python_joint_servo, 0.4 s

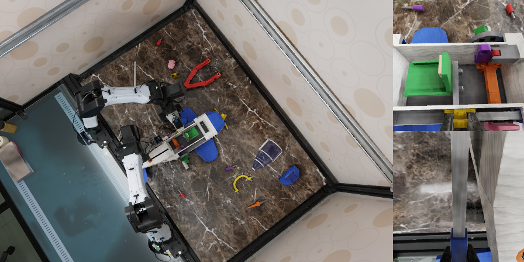R joints 73 115 92 -65 -3 76, 111 63 91, -5 3 -100, -8 -100 -3, 13. L joints -20 108 72 -40 46 69, 319 58 112, -8 -73 -67, -99 11 0, 14. Camera 262 -157 1346, 9 12 -99, 81 -59 0
right.servo_j([1.272, 2.004, 1.602, -1.136, -0.046, 1.318])
right.gripper.move(0.013)
left.servo_j([-0.355, 1.878, 1.263, -0.692, 0.800, 1.204])
left.gripper.move(0.014)

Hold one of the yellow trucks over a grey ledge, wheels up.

right.servo_j([1.272, 2.004, 1.602, -1.136, -0.045, 1.319])
right.gripper.move(0.009)
left.servo_j([-0.372, 1.863, 1.247, -0.708, 0.799, 1.194])
left.gripper.move(0.000)
